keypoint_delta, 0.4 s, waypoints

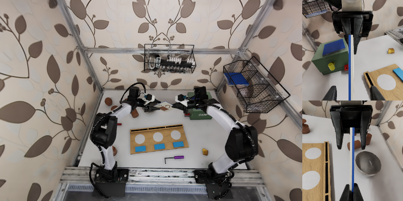R 142 657 489, -89 40 20, 12 -21 97, 5. L 44 664 500, 99 14 -8, -11 23 -97, 44. Camera 898, -1 77 63, 100 1 0

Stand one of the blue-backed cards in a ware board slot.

R500500500500499505499501496 L501498501499501496501498504
